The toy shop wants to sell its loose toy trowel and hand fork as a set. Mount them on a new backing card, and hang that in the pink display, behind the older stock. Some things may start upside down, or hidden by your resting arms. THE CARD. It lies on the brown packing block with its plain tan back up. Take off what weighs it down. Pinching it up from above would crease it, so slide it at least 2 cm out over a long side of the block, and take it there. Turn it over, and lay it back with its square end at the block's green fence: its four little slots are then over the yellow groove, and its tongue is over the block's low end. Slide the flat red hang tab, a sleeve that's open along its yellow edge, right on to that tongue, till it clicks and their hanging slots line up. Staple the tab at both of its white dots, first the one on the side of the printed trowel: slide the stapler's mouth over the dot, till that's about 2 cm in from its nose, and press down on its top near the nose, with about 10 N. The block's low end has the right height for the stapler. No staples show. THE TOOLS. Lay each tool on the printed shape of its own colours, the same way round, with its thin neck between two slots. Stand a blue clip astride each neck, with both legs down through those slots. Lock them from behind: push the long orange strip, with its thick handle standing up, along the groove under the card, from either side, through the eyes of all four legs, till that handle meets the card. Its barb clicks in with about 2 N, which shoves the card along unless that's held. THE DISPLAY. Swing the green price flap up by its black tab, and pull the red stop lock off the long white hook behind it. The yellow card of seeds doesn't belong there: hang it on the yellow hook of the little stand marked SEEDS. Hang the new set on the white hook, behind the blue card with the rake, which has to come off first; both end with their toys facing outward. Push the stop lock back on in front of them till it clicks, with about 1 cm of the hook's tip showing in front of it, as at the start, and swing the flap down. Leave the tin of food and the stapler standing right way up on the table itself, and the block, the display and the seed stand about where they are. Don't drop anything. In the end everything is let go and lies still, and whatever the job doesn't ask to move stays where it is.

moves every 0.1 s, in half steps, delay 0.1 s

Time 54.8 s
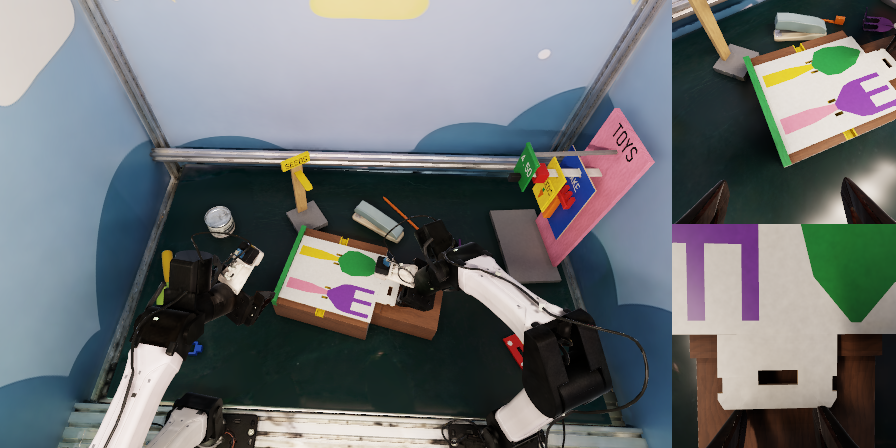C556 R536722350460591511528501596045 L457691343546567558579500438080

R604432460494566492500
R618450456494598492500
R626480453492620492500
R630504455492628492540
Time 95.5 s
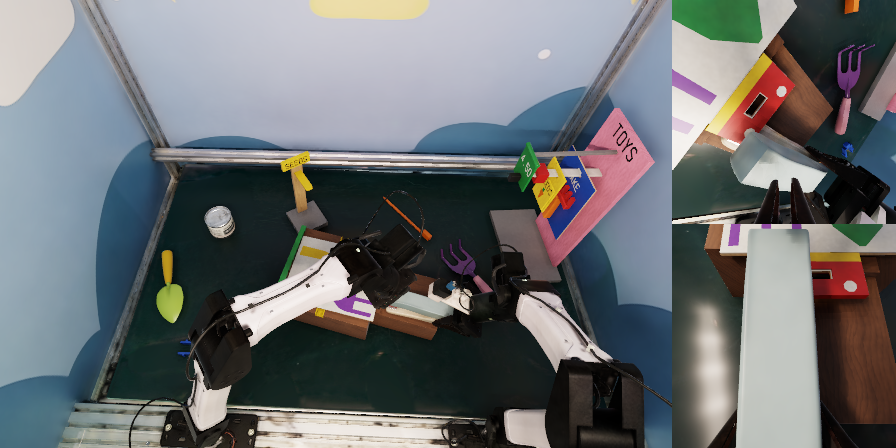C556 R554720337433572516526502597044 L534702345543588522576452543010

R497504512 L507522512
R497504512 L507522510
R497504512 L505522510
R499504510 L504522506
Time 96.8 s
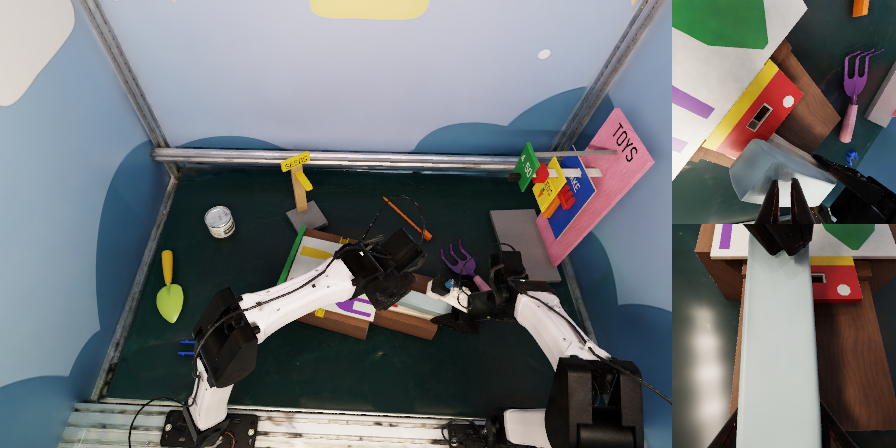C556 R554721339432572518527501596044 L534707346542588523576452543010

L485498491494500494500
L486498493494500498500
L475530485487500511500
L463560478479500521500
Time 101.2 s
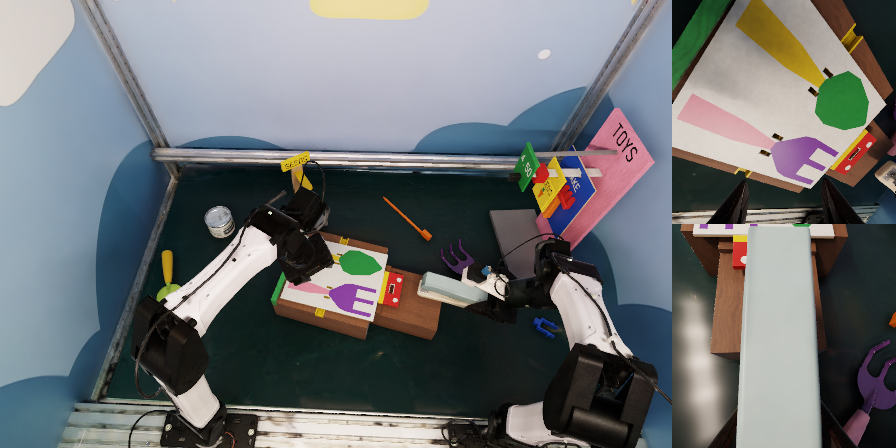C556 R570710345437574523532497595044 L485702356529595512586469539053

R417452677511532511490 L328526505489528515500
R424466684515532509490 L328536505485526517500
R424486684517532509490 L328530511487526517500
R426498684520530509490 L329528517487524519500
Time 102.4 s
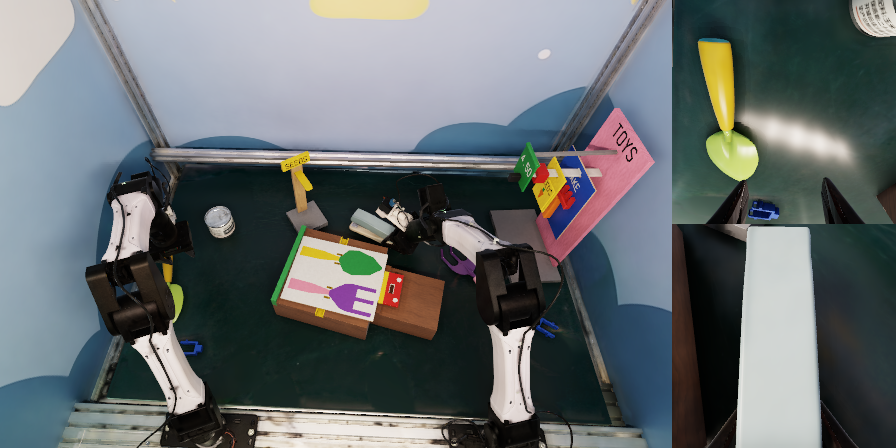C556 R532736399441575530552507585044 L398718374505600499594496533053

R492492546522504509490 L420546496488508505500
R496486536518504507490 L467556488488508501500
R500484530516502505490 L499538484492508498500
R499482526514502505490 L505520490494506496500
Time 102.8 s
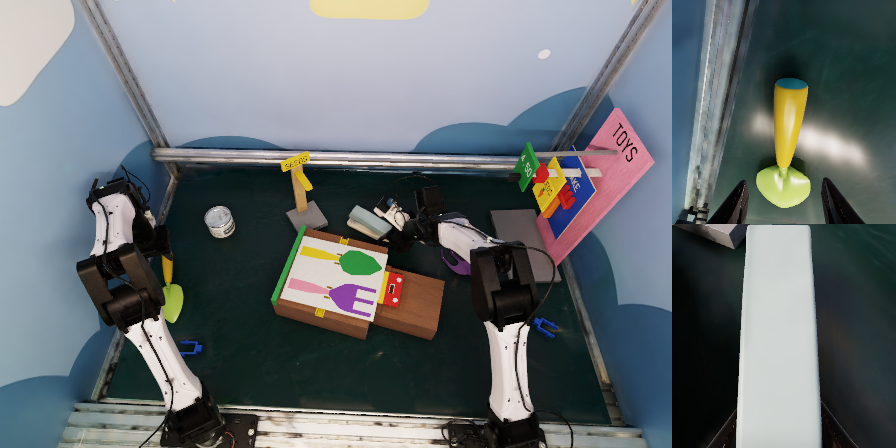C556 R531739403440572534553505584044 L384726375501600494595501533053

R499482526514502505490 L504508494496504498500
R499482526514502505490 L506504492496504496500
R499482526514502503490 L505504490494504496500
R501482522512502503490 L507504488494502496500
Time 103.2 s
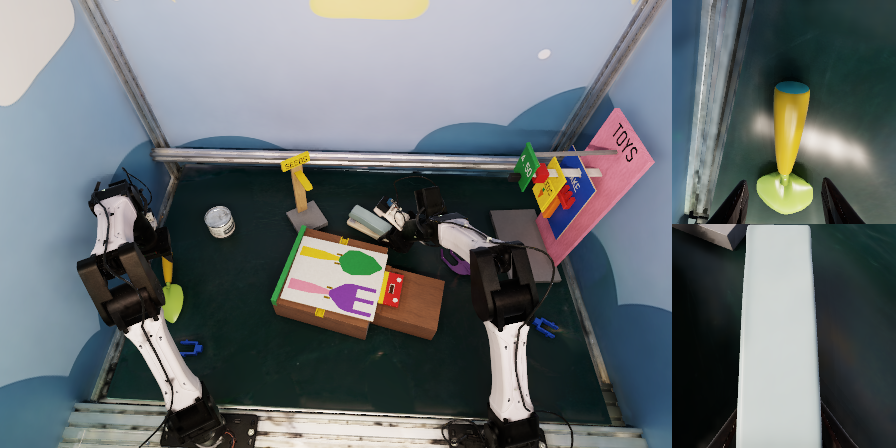C556 R531739403439572535554505584044 L384728375501600495595501532053

R501482520512500503490 L507502490494502496500
R501484514508500502490 L506500492
R500488508 L506500492
R500492502 L504498494
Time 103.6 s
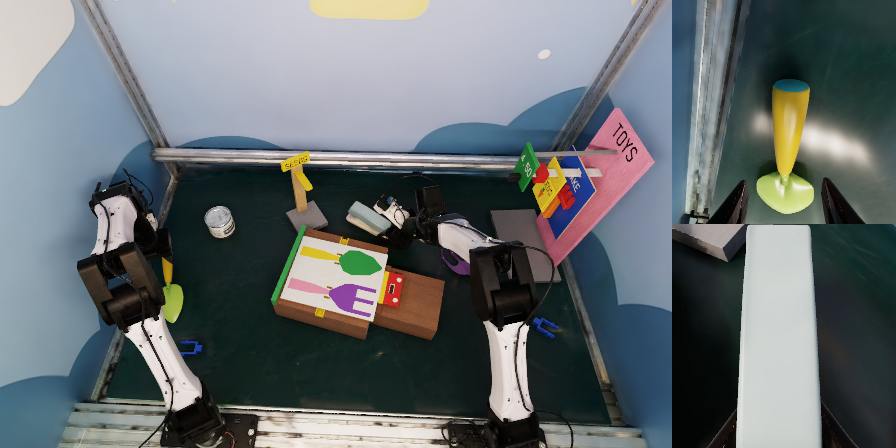C556 R530737406439570538554502584044 L384728374502600493595501531053

R500492502 L502496498
R500494502
R500494502 L500496502
R498494502 L500496502
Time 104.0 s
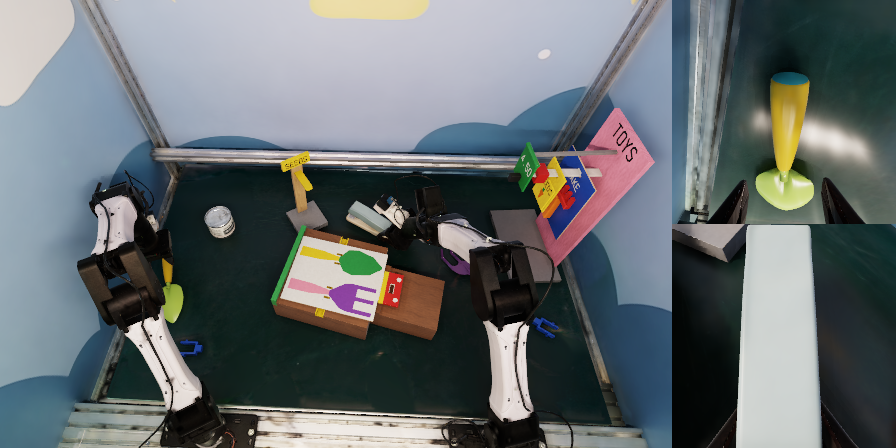C556 R530737406439569538554502584044 L384729374502600491595500530053

R500494502 L500496504
R500494502 L498496504
R498494502 L498498504
R498494502 L498498502
R500494502
R498494502
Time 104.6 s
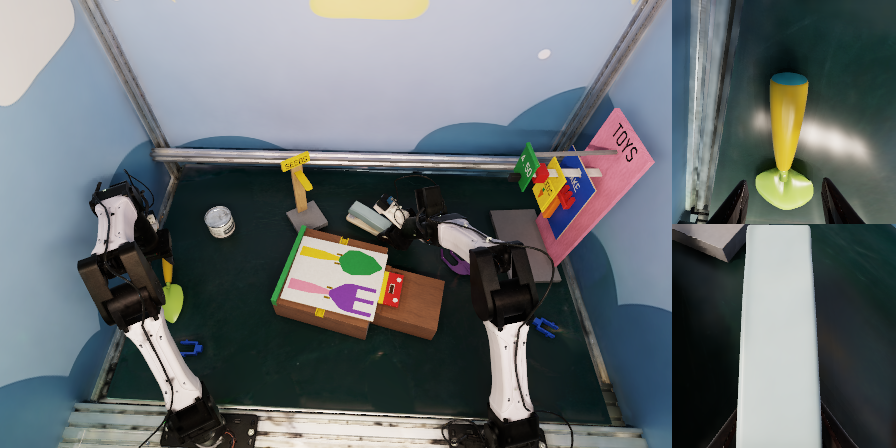C556 R530737406439569538554502584044 L384728374502600492595500530053

R498494502
R500494502
R500494502
R500496500
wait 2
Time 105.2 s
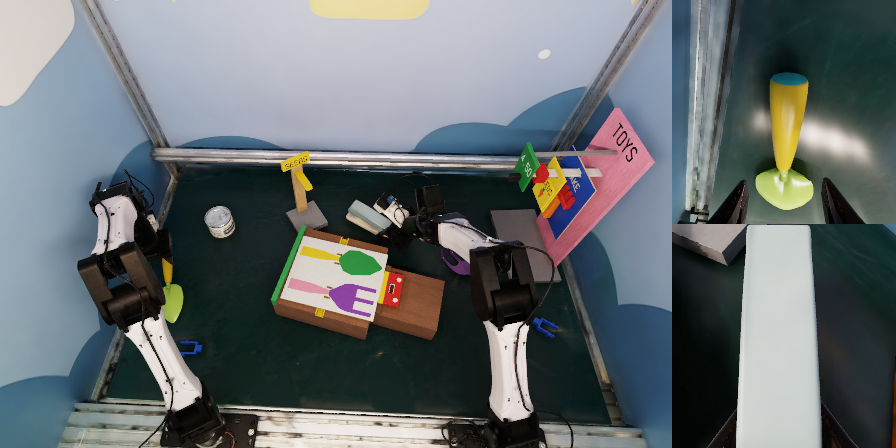C556 R530737406439569538554501584044 L384728374502600492595500530053

hold
R500506498 L490486531521502511500
R500512498 L479472559539506522500
R500518498 L474472579556508531500
R500524498 L471466594568512536500
R500524498 L480478571556510531500
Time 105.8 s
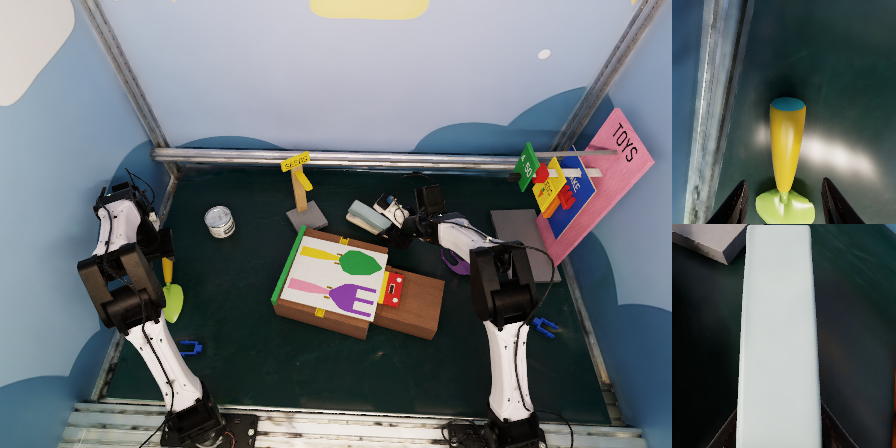C556 R530737406439569538554501584044 L384730378496600504596503529053

R500524498 L487494549541508524500
R500524498 L490522533525506515500
R500526496 L489542523513504511500
R500526496 L487538523511502509500
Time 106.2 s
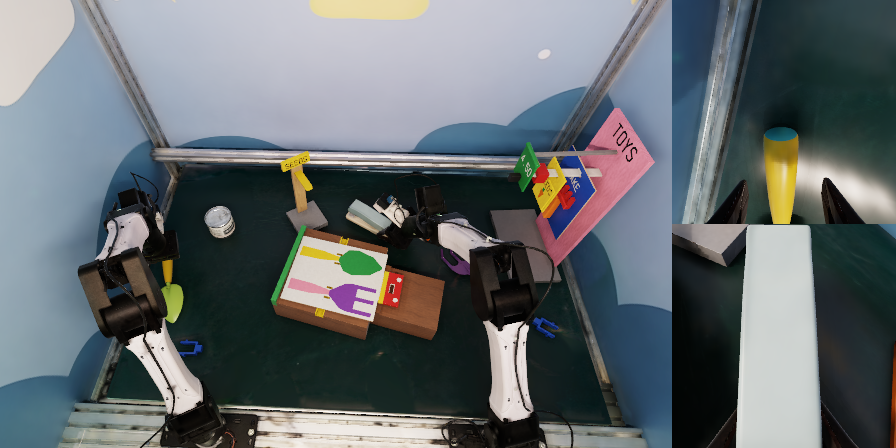C556 R530737407439569539554500584044 L383734382489598519596506526053

R500524492 L485536521510502507500
R500516494 L491532515506502506500
R500506496 L493524510
L493514510
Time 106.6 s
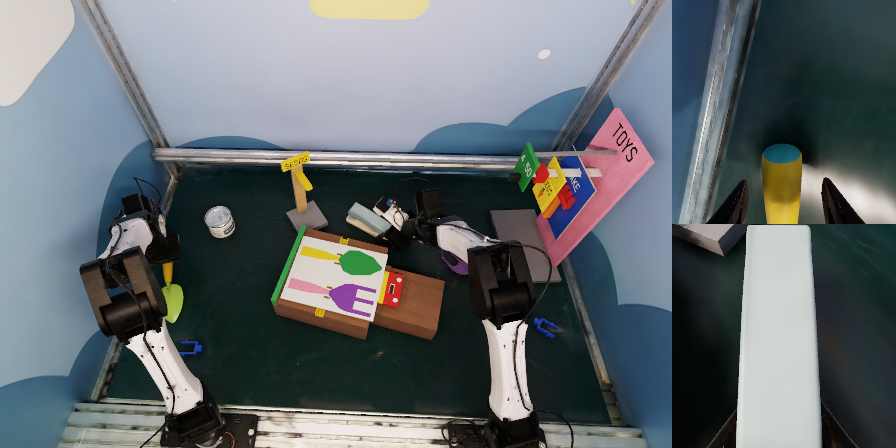C556 R530740406439569538554501584044 L382738384487597522596508526053

L492510508
L494510506
L494510504
L496510502
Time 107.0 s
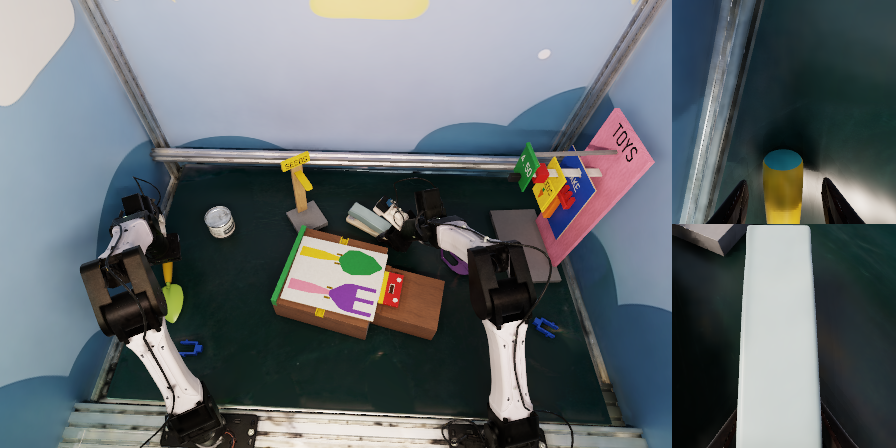C556 R530740406439569538554501584044 L382738385486596523596508526053

L498510500
L500506500
hold
hold
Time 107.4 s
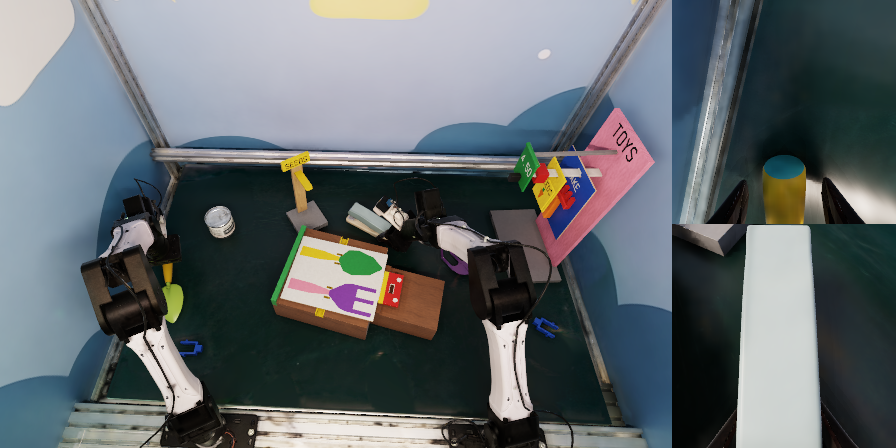C556 R530740406439569538554501584044 L382739385485596523596509525053

hold
R500500498500500500527 L500498500500500500461
R500500500500500500527 L500498500500500500461
R502502498498502500518 L500500500500500500480
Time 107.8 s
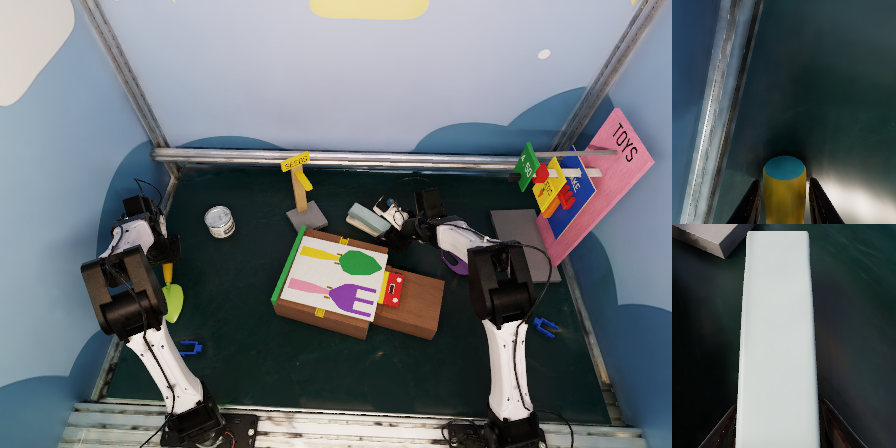C556 R530739407438568539553500585060 L382739385485596523596509525031

R506510492494502498500 L500498500500500500489
R505512490494502496500 L500498500500500500489
R505512490494502496500 L500500500500500500489
R506454494498502498500 L502448508506500500490
R504396500502502500500 L505396514512502499490
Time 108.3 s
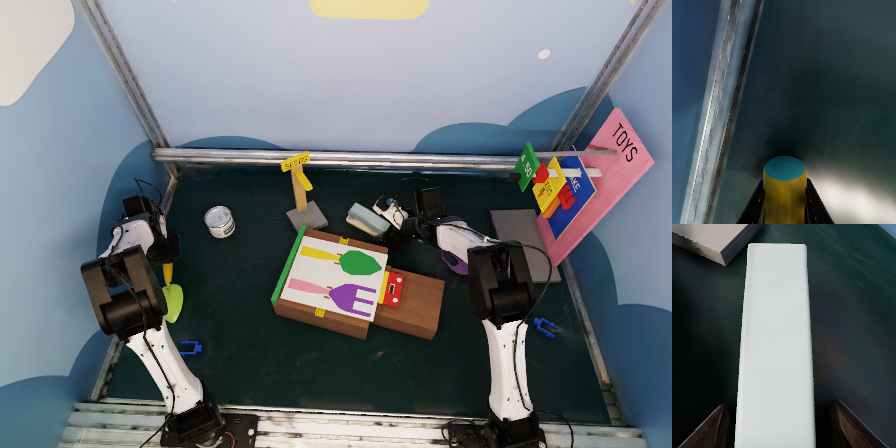C556 R529739407437567539553500585069 L382739385485596523596509525026

R511358473498498494500 L556364503530504466490
R517326451493494488500 L606340494549506435490
R531340402489484479500 L640316489572512416490
R543378360484476471500 L649314484583514406490
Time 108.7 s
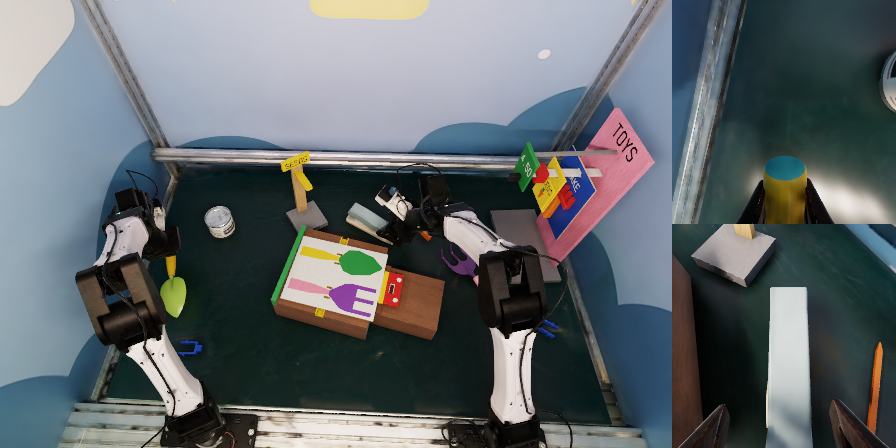C556 R530721402438569536552501586069 L390726385500594535597492522026

R548416341486476467475 L639324481585512405490
R550436341488476465475 L631326483585512407490
R552476337488478465486 L623322486586510413490
R553504333486476463500 L617314486586510419490
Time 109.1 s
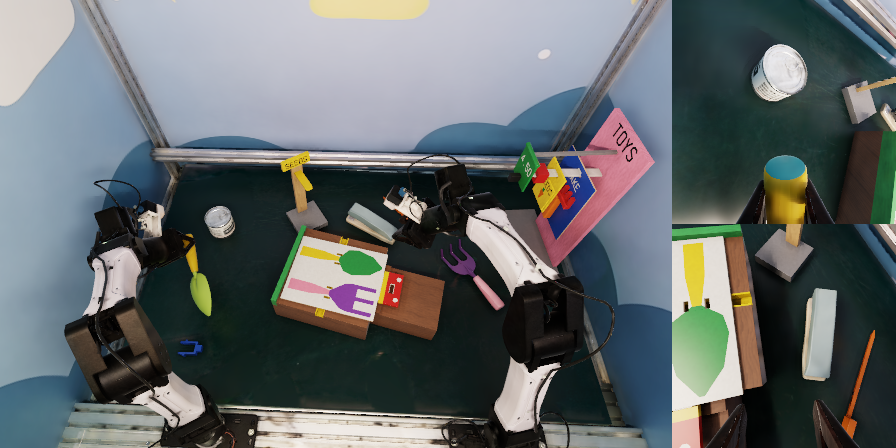C556 R536702382442577529542498591045 L410707378536568563583445511026

R552550337484476463500 L603320485582510430490
R544574351486476465500 L593326483577514440490
R536582386490480470500 L587342477569518450490
R530576414493482474500 L585354470564520457490
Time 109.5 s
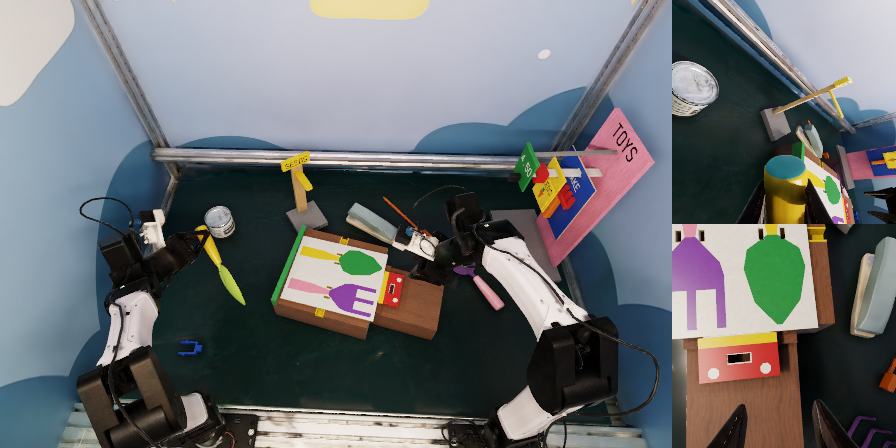C556 R543708357451586517532499595044 L424691375551530581559420492026

R516568457497490480500 L574370466558516463490
R503570486497494486500 L564378467556508467490
R483542513504498492500 L555404471547506472490
R468518530506498494500 L547428478539502474490
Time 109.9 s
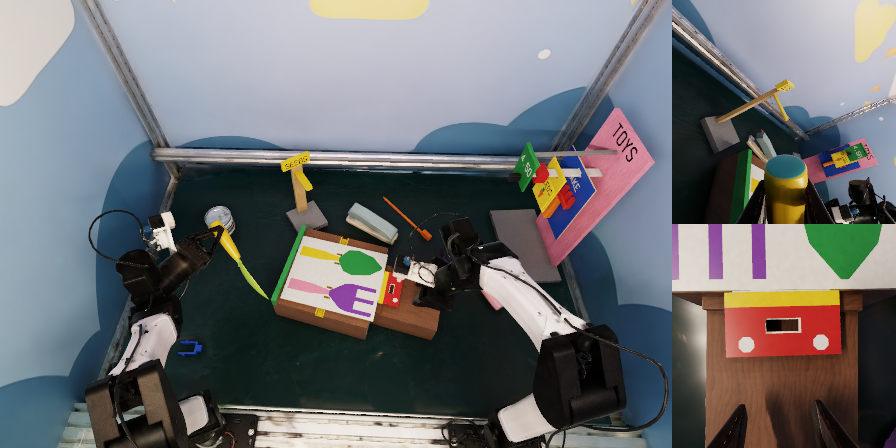C556 R544718348456589511527501596044 L436682371558503581540412475026

R473508525504500494500 L535438482533502480490
R487504521502502494500 L527448487527502485490
R491506515500504494500 L511450489524500491490
R486512509498504494500 L505454490522498495490
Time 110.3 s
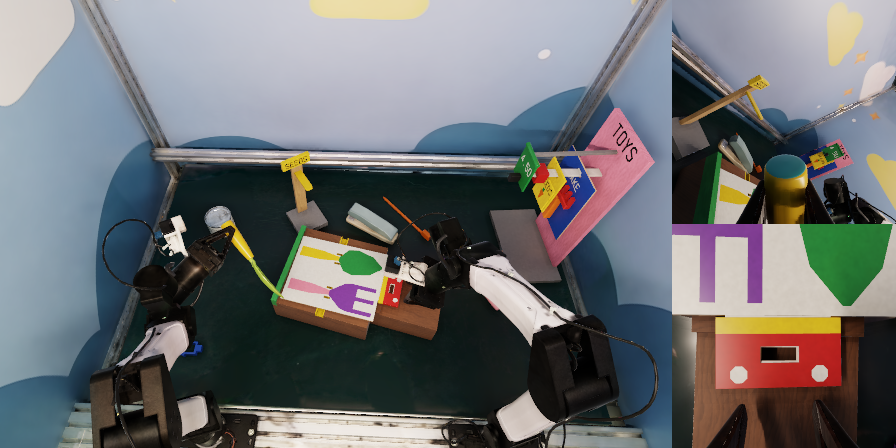C556 R540720351456589512525499597044 L442679370560491580529410467026

R480516499496506492500 L500460492518498499490
R478516491496508492500 L500466492516498499490
R486514495496508492500 L502470494514500501490
R496514496496506494500 L502472494514500501490
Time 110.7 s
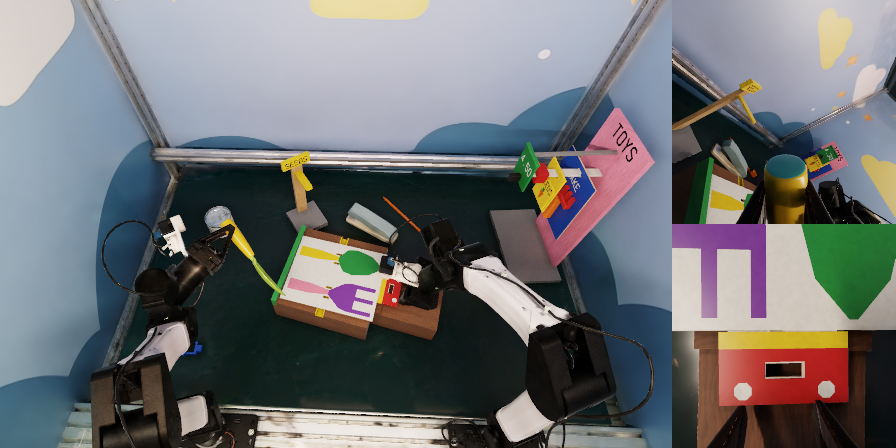C556 R537721350457590512527499596044 L443677369559487580528411464026

R496512498496504496500 L502476494512500501490
R498512498 L500482496508500502490
R498512498 L500488498
R498512500 L500492498
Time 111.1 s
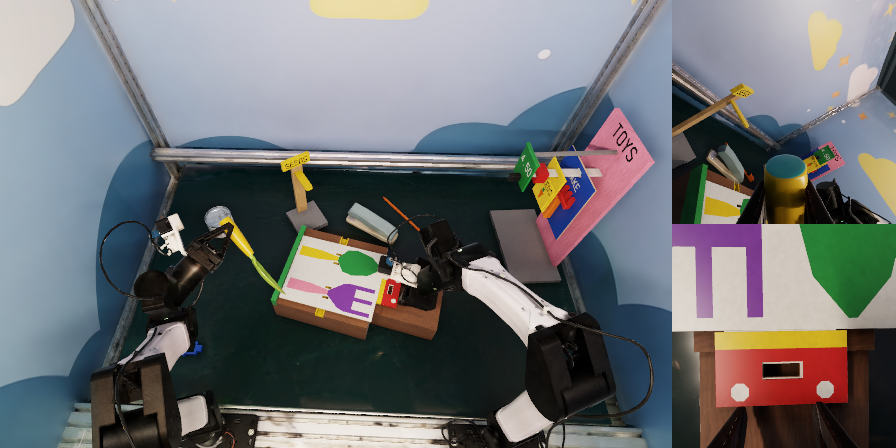C556 R537721350458590512528500596044 L443675369559484579529413460026

R498512500 L500494500
R500510500 L500494500
R500506500 L500494500
L500494500
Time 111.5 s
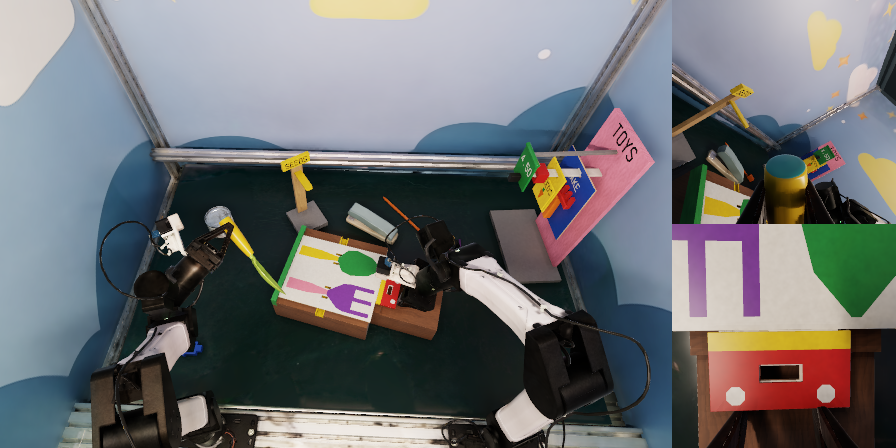C556 R536722350459591511529501596044 L443675369559483579529413460026

L500494500
L500496500
hold
hold
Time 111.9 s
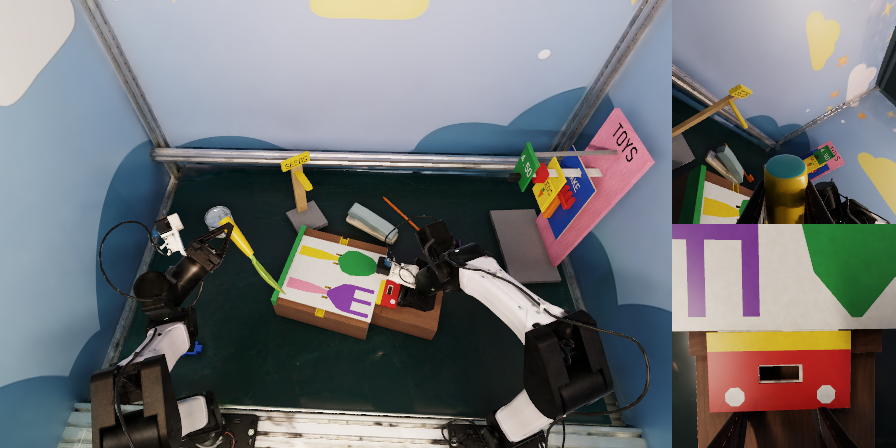C556 R536722350460591511529501596044 L443674368559483579529413460026

hold
R517480485496498500500
R534460470490498501500
R499424474477502517500
R453386486468506536500
R384366504451512565510
R342382500426516582510
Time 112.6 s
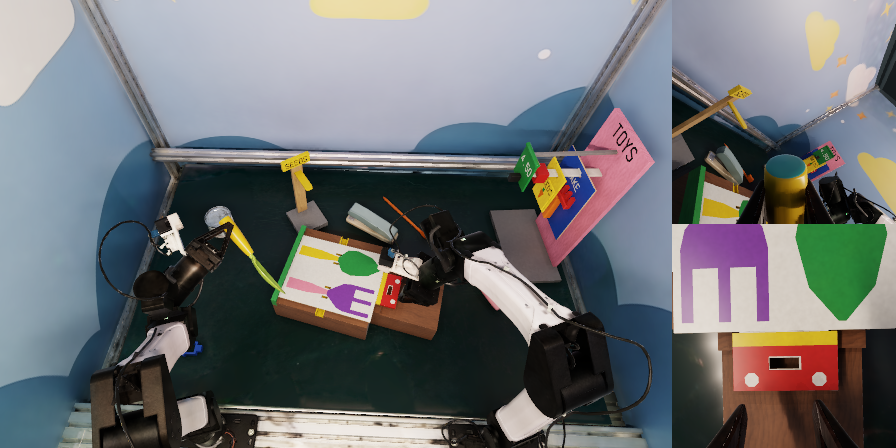C556 R534712350452588506530510595046 L443674369559483579529413460026

R326408499416514585506
R322412507420512584500
R327398529432514582500
R330384551444516581500
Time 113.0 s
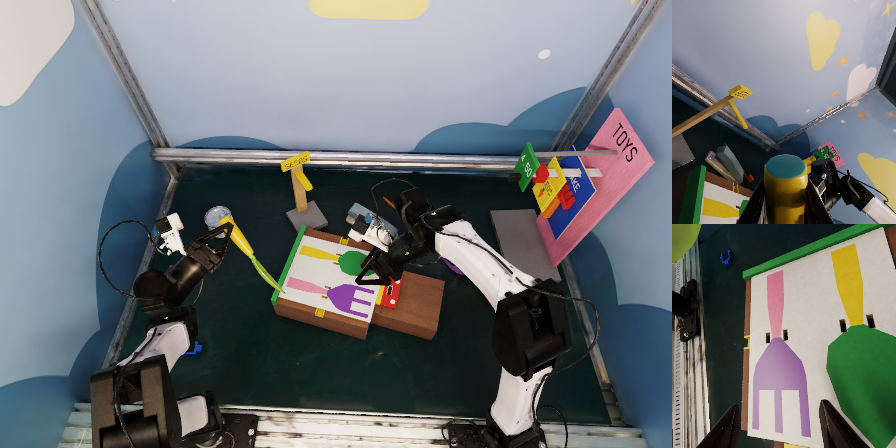C556 R508703355424563485526550582053 L443674369559483579529413460026

R350396548454512573500
R374412535461506566500
R401420523467502556500
R419428516471500550500
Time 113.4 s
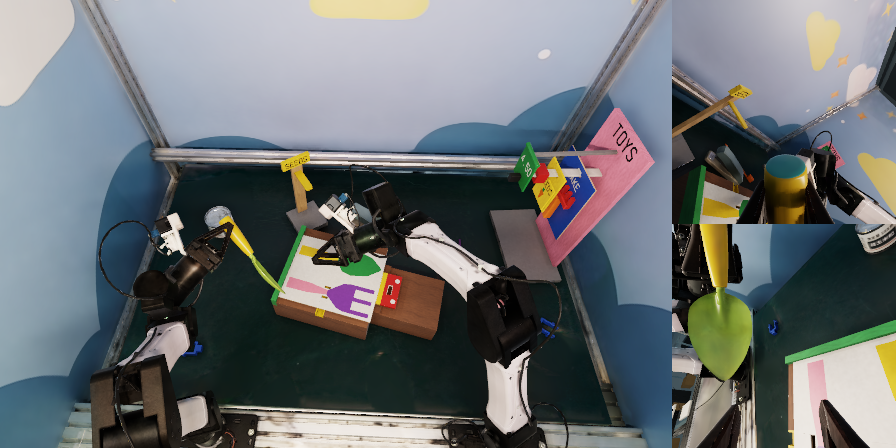C556 R484694361407533481513574566053 L443674369559483579529413460026

R431436512472498544500
R436442507474498539500
R428450508484500533500
R421456512491502528500
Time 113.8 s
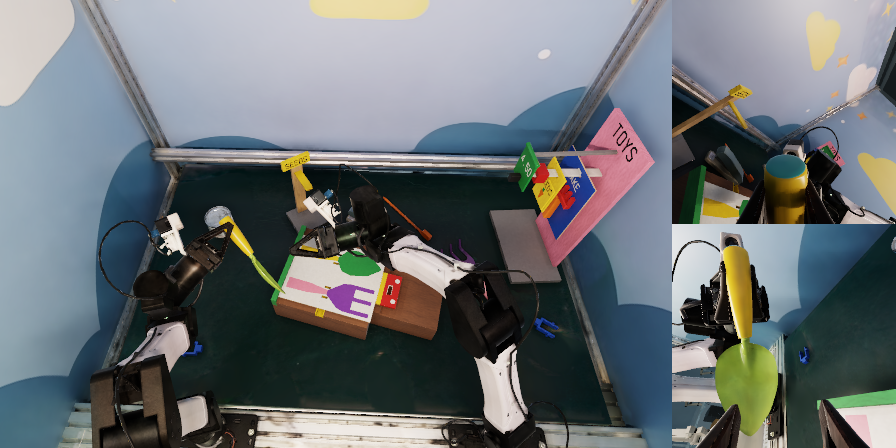C556 R472690362403512479499585552053 L443674369559483579529413460026

R424438506501504524500
R432412504511506523500
R462412506515508519500
R483426513515508515500
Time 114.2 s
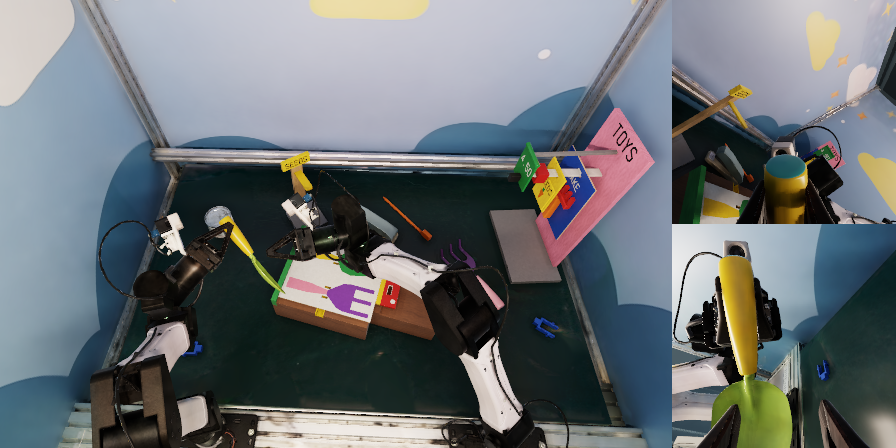C556 R460687360403503477492588547053 L443674369559483579529413460026

R499454518511508509500
R503466520508508508500
R505466518508506508500
R505466518510506507500
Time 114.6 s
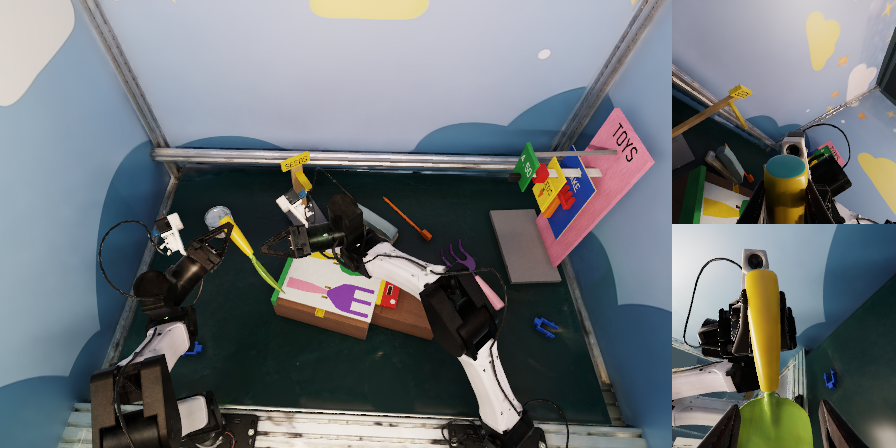C556 R458684359403501477490587549053 L443674369559483579529413460026

R503468514510506507500
R503476510508504506500
R504486508504502504500
R504490504
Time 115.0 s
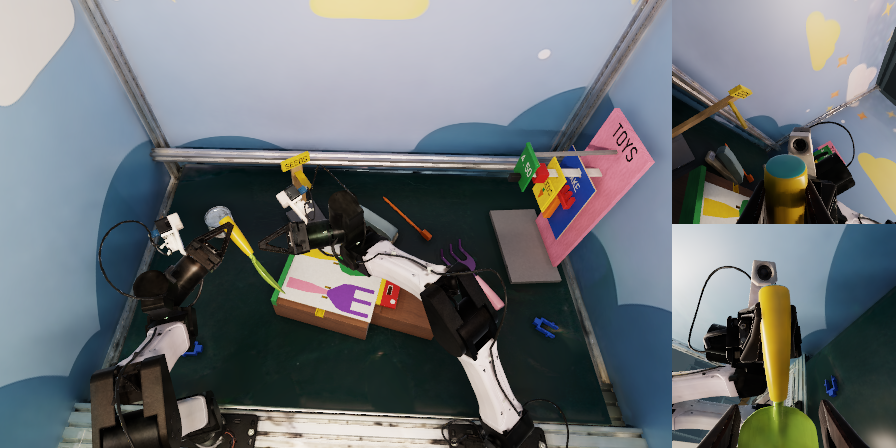C556 R458681361402499479488585551053 L443674369559483579529413460026

R504492504
R504496502
R502496500
hold
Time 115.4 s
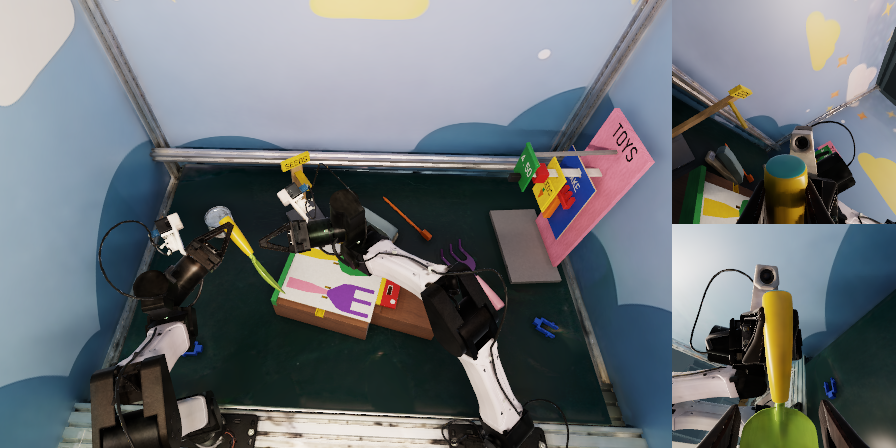C556 R458680361402499479488584552053 L443674369559483579529413460026

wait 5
R484496497504504500500
R468496496508506500500
R456498494508508500500
R447506491504506498500
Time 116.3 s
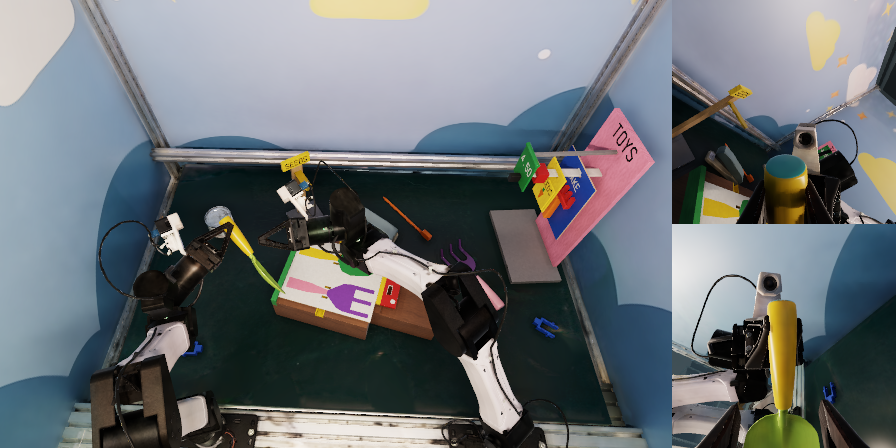C556 R457678362402498481488583555053 L443674369559483579529413460026

R445524487498504496500
R448538493494504492500
R462552500491504490500
R474554503491504490500
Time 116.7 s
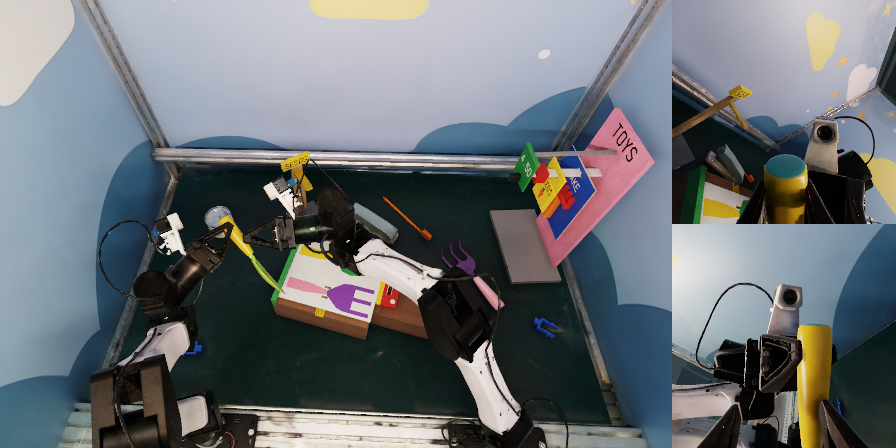C556 R451673360402496483486580558053 L442674369559483579529413460026

R480552499491500490500
R484548497493500490500
R484546497493498490500
R484546495494498492500
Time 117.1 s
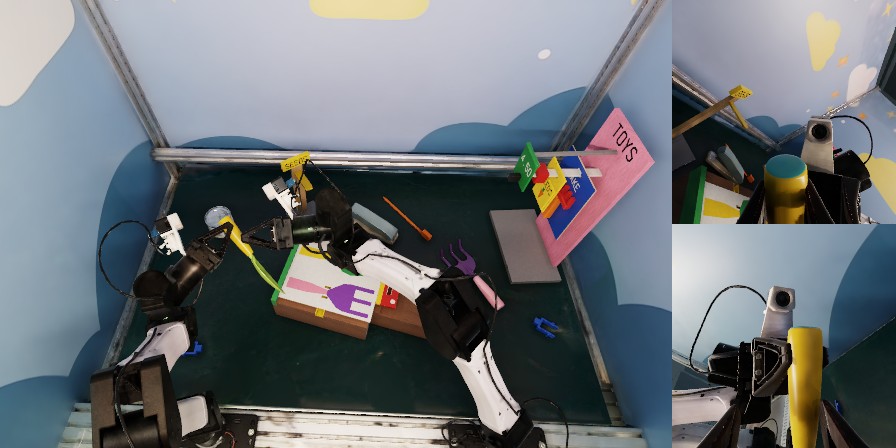C556 R450674361401497484488581557053 L442674369559483579529413460026

R486538497496500494500
R492528496
R498512500
hold
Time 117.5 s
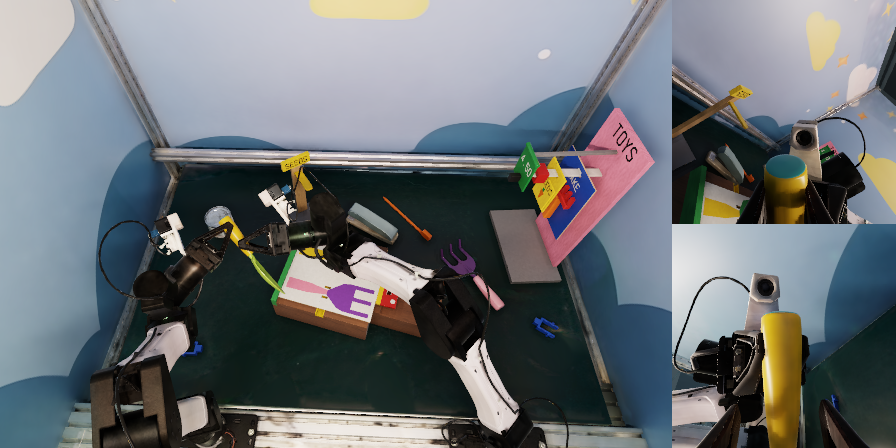C556 R448679360401499484490583555053 L443674369559483579529413460026

R504502500
R504502500
R504502500
hold
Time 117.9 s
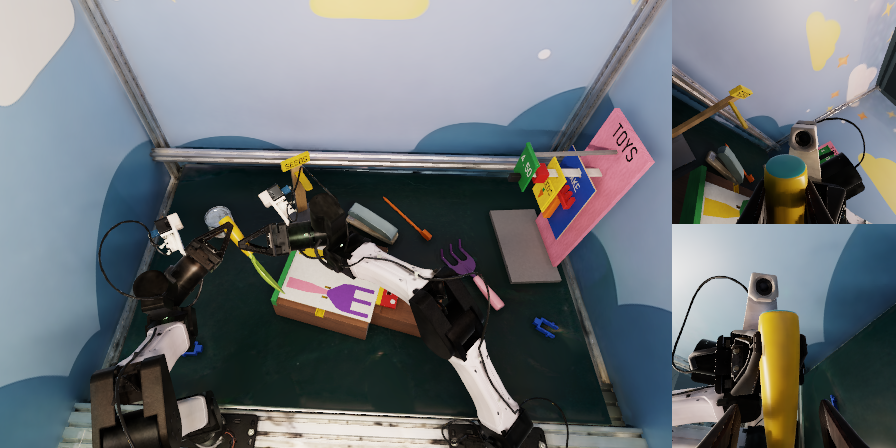C556 R448680360401499484491583555053 L443674369559483579529413460026

R502496500
R502494500
R502494500
R502494500
R502492500
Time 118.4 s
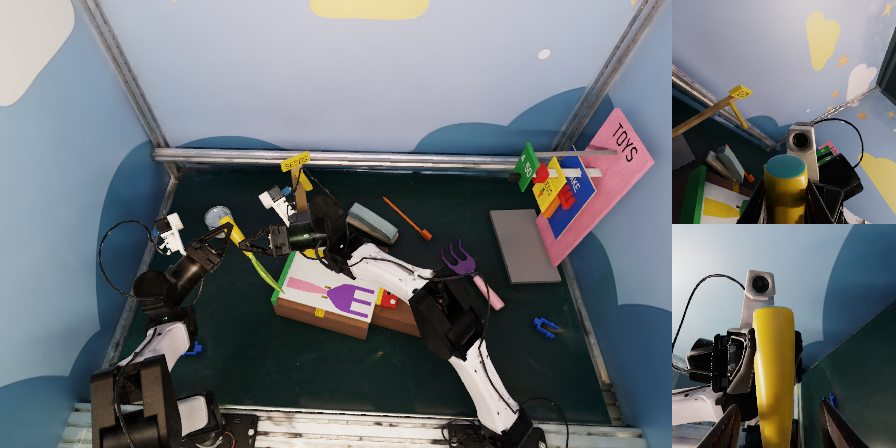C556 R448681360401500484491583555053 L443674369559483579529413460026

R502492502
R502490500
R502492500
R500492500
R500492500
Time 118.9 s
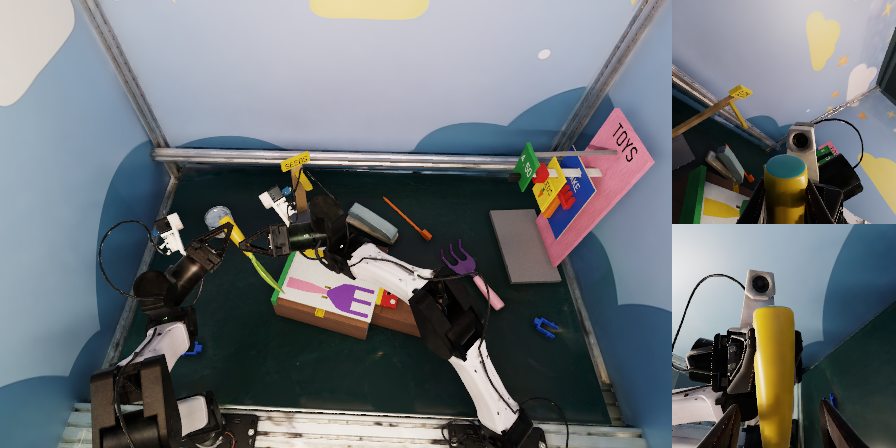C556 R448681360401500484491583555053 L443674369559483579529413460026

R500494500
R500494500500498500460
R500494500500498500460
R500494498500498500475
